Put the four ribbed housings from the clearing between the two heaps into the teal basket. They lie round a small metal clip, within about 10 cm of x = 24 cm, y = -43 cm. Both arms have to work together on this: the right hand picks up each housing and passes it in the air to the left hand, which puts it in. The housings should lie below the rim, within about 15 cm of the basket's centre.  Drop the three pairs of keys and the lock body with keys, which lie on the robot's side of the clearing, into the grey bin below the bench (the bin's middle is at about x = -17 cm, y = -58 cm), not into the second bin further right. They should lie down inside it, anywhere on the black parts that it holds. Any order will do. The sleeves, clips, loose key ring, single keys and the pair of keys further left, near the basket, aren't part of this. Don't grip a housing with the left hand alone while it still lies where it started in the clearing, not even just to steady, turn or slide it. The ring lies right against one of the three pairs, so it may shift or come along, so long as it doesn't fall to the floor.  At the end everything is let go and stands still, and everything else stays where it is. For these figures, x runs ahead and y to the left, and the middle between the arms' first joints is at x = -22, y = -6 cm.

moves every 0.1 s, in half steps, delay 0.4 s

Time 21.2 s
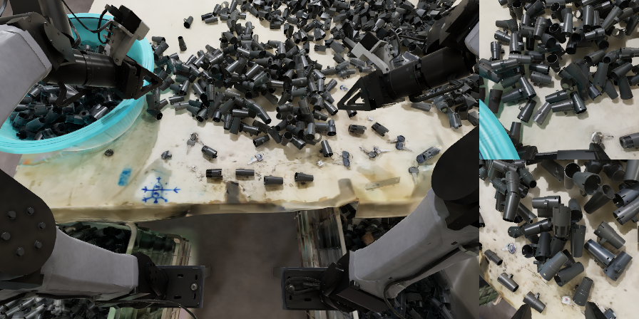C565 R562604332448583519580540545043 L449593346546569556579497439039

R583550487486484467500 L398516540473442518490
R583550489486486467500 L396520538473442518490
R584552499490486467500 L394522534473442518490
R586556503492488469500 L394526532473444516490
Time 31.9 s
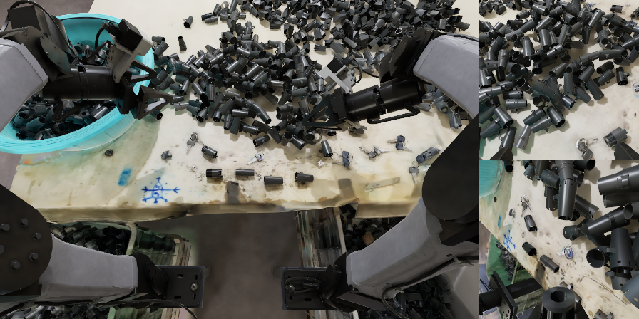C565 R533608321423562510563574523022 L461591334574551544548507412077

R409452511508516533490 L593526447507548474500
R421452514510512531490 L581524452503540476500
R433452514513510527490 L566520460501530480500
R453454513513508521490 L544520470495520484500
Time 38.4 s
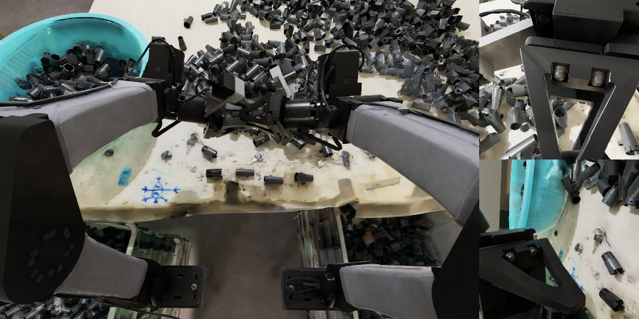C565 R500600321410537524541590514034 L506599320595531506500517401039

L500508496
R522498497 L472500496
R544496495 L446492497
R562494496500500496500 L424486504496496502490
R574492500500502494500 L413482507492490502490
R578500502497500488500 L414484505486484503490
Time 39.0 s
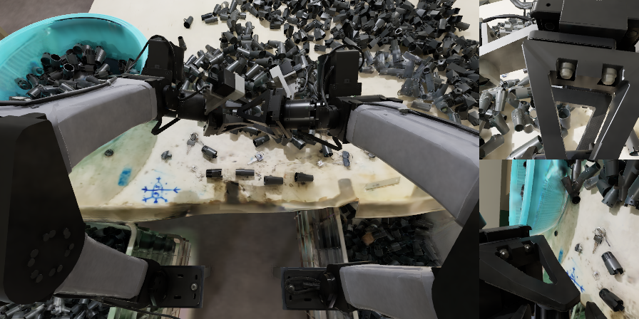C565 R500600321410537524541590514044 L506599320595531505500517402039

R572500500497496484500 L422492498478480503490
R570502502495496480500 L424496504474474507490
R570506500493496476500 L421496512473468511490
R570514502492496471500 L421494518473462515490
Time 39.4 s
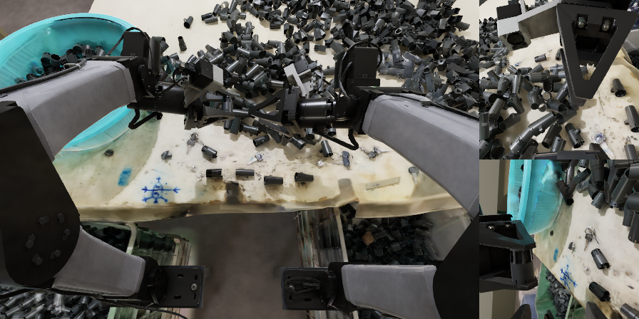C565 R512600323412540526545588515044 L491595325593534514508517402039

R572518504490498469500 L421492520471458516490
R574522504490498465500 L423488522471456516490
R576522506490498463500 L423484524473454516490
R576522508488498461500 L424486526473452516490
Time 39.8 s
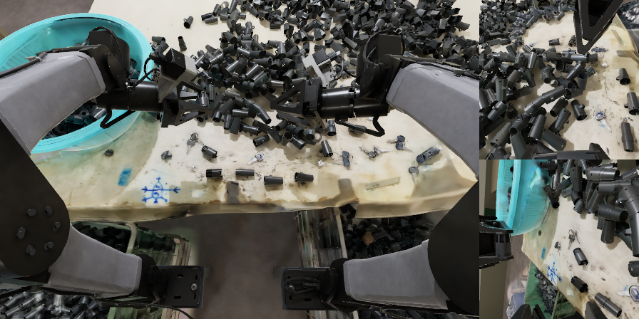C565 R522599326416549525553583517044 L478596328588541525524508403039

R576524510488498461500 L426490526473450516490
R578526510486500459500 L426490528473450518490
R578528510486500459500 L424490530475450519490
R580528511486500457500 L422490532477450519490
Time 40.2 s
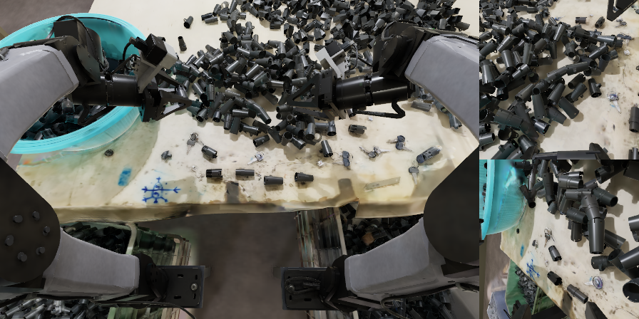C565 R532601331425562523566574517044 L467595332577552537544499410039

R579530513486500457500 L422492530477448519490
R581530513486502457500 L422498530475448519490
R581530513486502457500 L422502530473448518490
R583532513486502457500 L418508529473448518490
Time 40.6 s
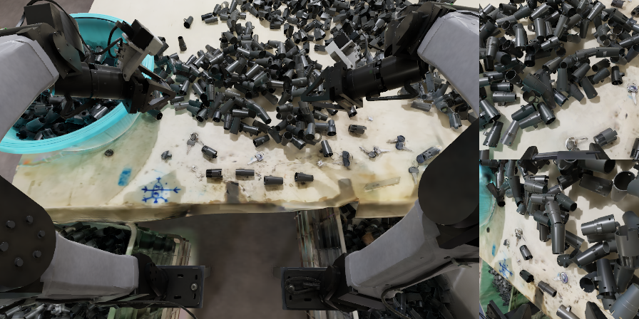C565 R540603335435573522576562517044 L458594336564562545562494421039

R583532515486502457500 L416518529471446518490
R583534515486502457500 L414526527469446516490
R583534515486504457500 L414526529469444518490
R583534513488504459500 L410524529469444518490
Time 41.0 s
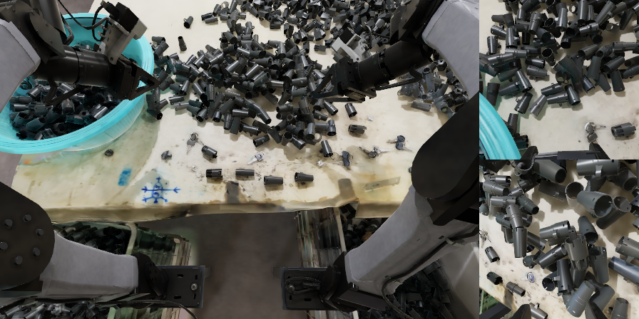C565 R551607341452585520588545517044 L447591342544573552580495440039

R585534515488504459500 L408524529469444518490
R585538515488504461500 L406528527469446518490
R585538515488504461500 L402530525469446518490
R583542513488504463500 L401534522471446518490
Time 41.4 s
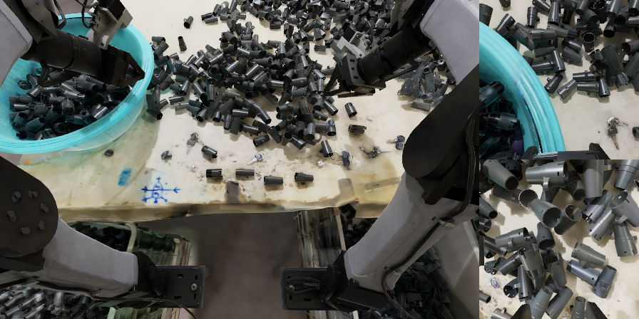C565 R559611346466592518593531517044 L438593347527581551591496459039

R583542513490504465500 L399536520471448518490
R579542513492504469500 L405538515473454516490
R574540510495504474500 L415536509475460515490
R565534512497504476500 L428536500479468513490
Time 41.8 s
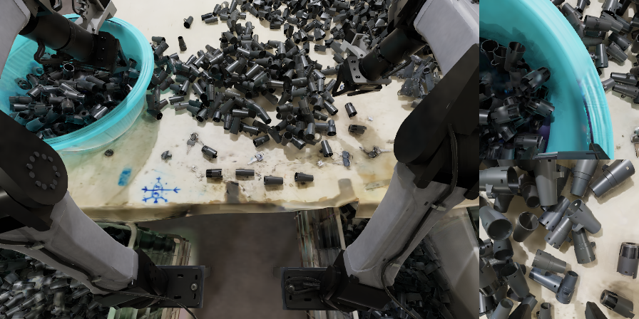C565 R567616350480597515597517517044 L426594354509588546598500481039

R554520509499506480500 L448528493483476509490
R548520509501506484500 L456526494486482507490
R546518509501506486500 L458524498490486507490
R544520506501506488500 L458526500490488505490
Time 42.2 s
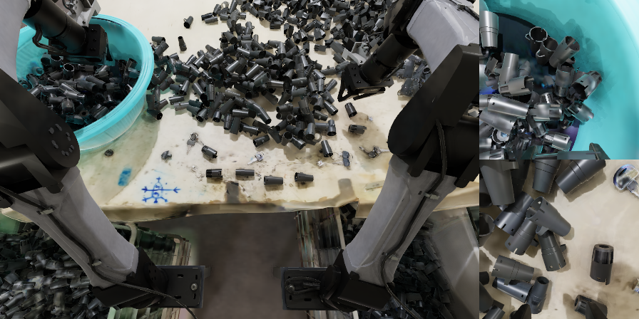C565 R574623351490599511598508518044 L414598359495592538600506500039

R542524504499506490500 L460528498490490505490
R540522502499506490500 L462526498492490506490
R538522502499506490500 L464526498492490506490
R538520502499506490500 L466524498492492504490
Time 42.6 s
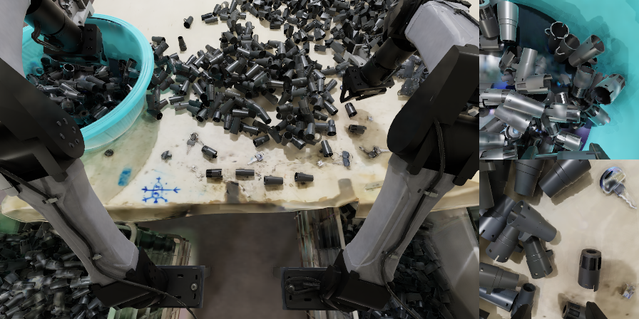C565 R576625353492599512598506518044 L411599360492593535600507504039

R536520500499506490500 L466524502494492504490
R534518498499506490500 L470524496492492504490
R532514496498506492500 L476522493492494504490
R530514494496506492500 L480518493494494504490
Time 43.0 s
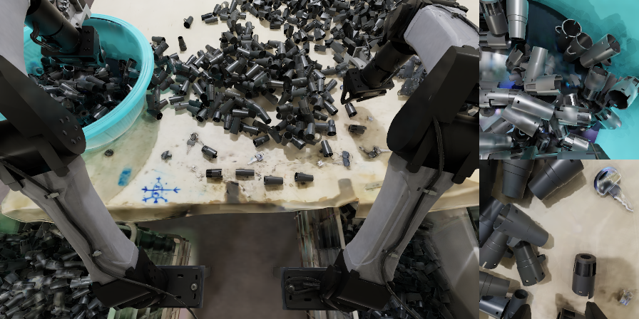C565 R577627353492599512598505518044 L408600361491594534600508506039

R531514492496506492500 L480518493494494504490
R529514492496506492500 L480518495494494504490
R525514491496504494500 L480518495494494504490
R514514493496504496500 L484516495496496504490
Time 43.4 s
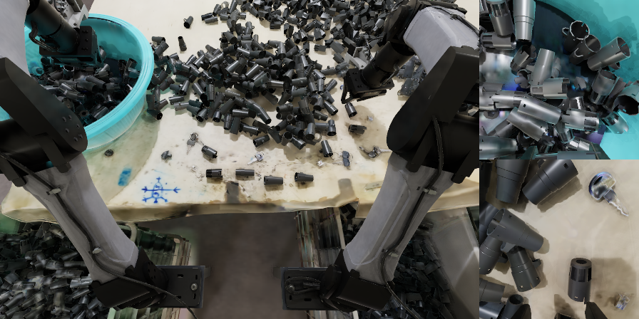C565 R578627354493599513598505518044 L407601361490594533599508507039

R506510494 L488512495
R500506498 L494506498
L500506500
L502506500
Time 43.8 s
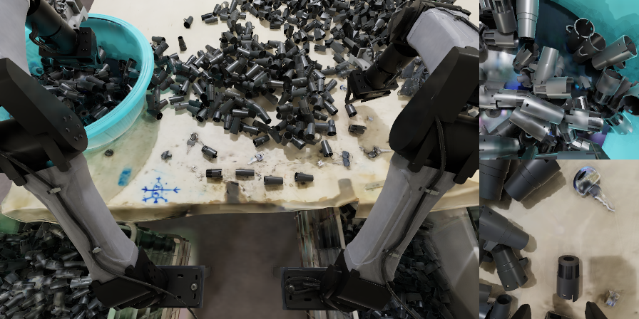C565 R582628353496599513599502516044 L405603360489594532599509508039

L502504500
hold
L500498504
L500496504
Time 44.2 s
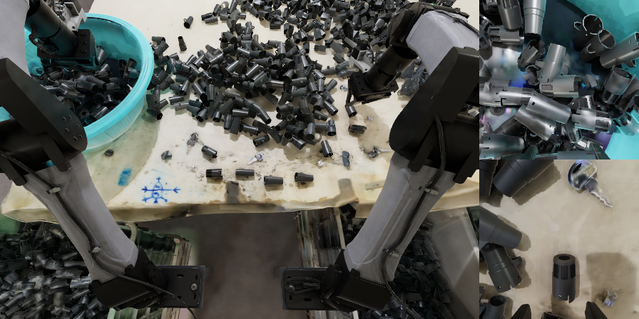C565 R582629353497599512599501516044 L404603360488594531599510509039

L500496504
L500496504
L500496504
L500496504
L500492504
L500492502
L502492502
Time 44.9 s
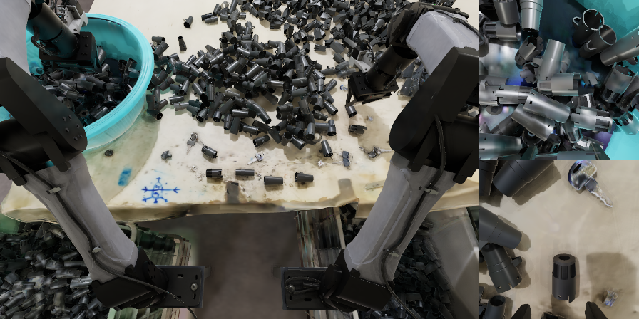C565 R582629353497599512599501516044 L404604360488595530599510509039

R502518502 L502510502
R502532504 L502526502
R504542506 L502532500
R502532506 L500506504
R503522510 L497486510510500503490
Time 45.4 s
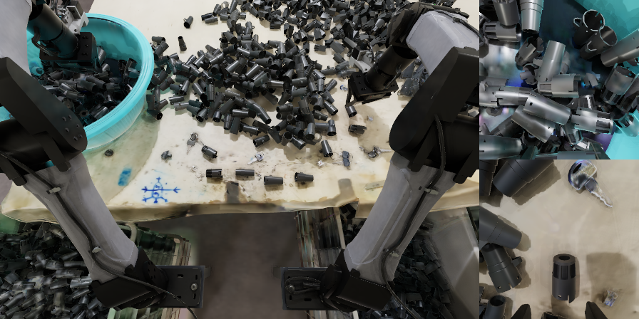C565 R582629353497599512599501516044 L404605360488595530599510509039

R505516510 L499480510512500505490
R505516510 L500488504508500502490
R504520508 L502490502506500502490
R504520506 L502488506508500502490
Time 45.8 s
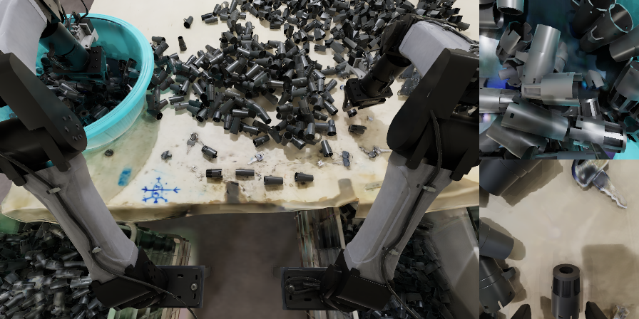C565 R582635353497599511599502516044 L404614360489596527599509508039

R504520506 L502490504508500502490
R504518504 L502492502506500502490
R504512504 L502482502506500502490
R504506502 L502472504508500502490
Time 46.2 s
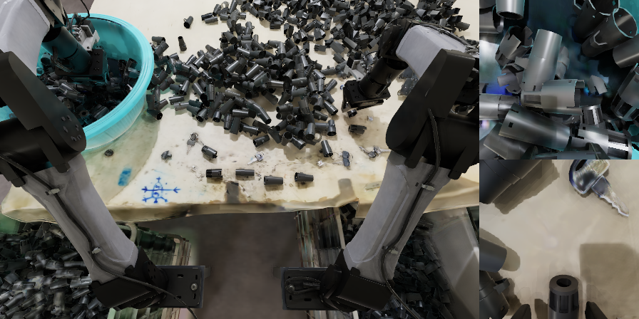C565 R582638354497599511599501516044 L404616360489595528599509508039

R504502504 L502472502506500502490
L504472500506500502490
L504472500
L504472500
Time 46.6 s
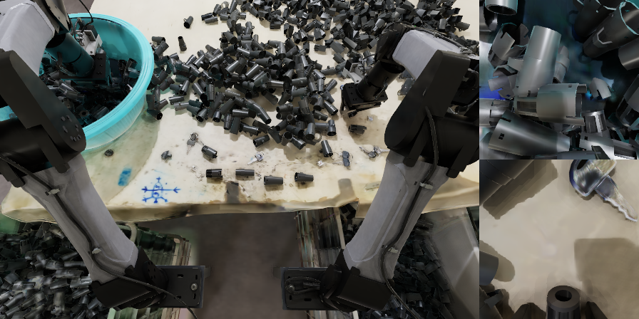C565 R582640354497599511599501516044 L404618360489595528599509508039

L502474500
L502484500
R502500500500500500460 L502496498500500500521
R502500500500500500460 L502504498498500498521
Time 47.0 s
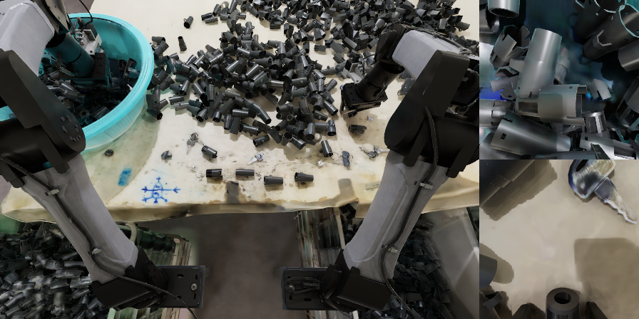C565 R582640355497599511599501516044 L404617360488595529599510509039

R500500500500500500478 L500508498498500498520
R500500498500500500479 L500506498
R500500498498500500479 L502506498
L502506498
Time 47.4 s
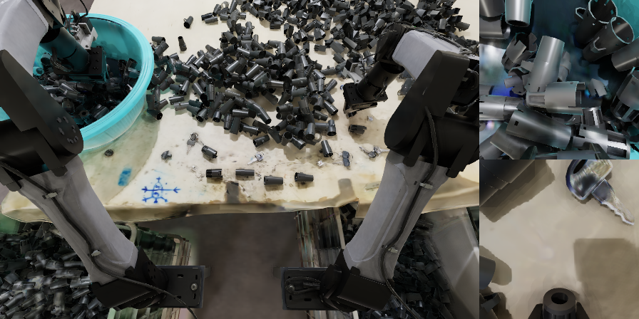C565 R583640355497599512599501516022 L404614360487594531599510509057

L502506498
L502506498
L502506498
L500506498
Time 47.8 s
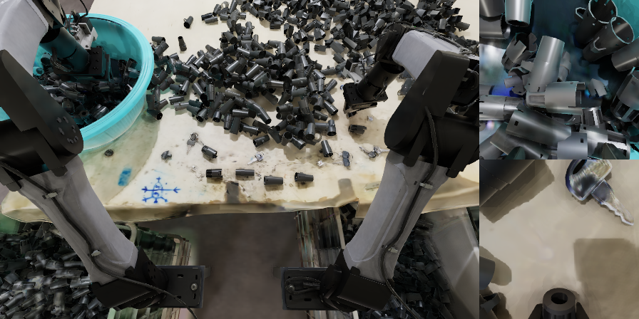C565 R583640355497599512599501516022 L404614360487594531599510509059

L500506498
L502506498
L502506498
L502506498
L500506498
L500506498
L500506498
L502506498
L502504498
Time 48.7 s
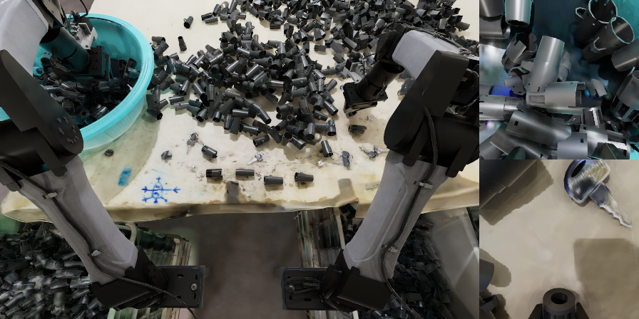C565 R583640355497599512599501516022 L404614360487594531599510509059

L502504498
R496474496 L506476496
R494450494 L510448493
R487428489502500504490 L523426485
R479414487504500506490 L533416480
R469406478505502512490 L554428463502506498500
R459388478509502517490 L570420458510514497500
R451376479515502521490 L581416454518524493500
R441378477517502525490 L582420463527534489500
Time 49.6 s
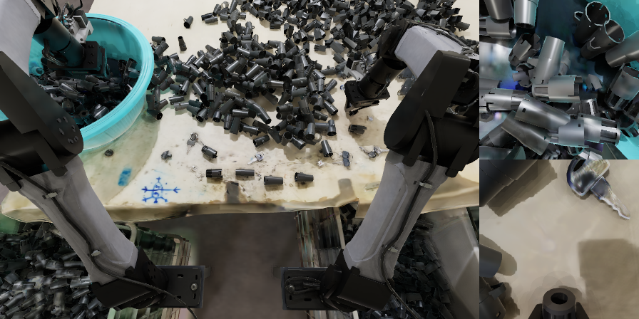C565 R582638352495600507599503516022 L406609358489595529599509509059

R434394468514504529490 L581436477535542486519
R426412460512504533490 L583450487539550484519
R423424454508504537490 L582456495541554482510
R420428455510504539490 L582454501543556482500
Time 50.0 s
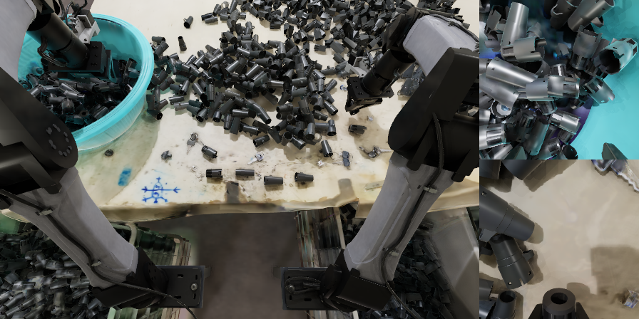C565 R578628350489599509598509515022 L416602348494595529600505503059

R418428459512504539490 L582452505545558483500
R414428459512504541490 L580454501547558481500
R412428461514504541490 L580454501547558481500
R412430461514504543490 L578456498547558481500
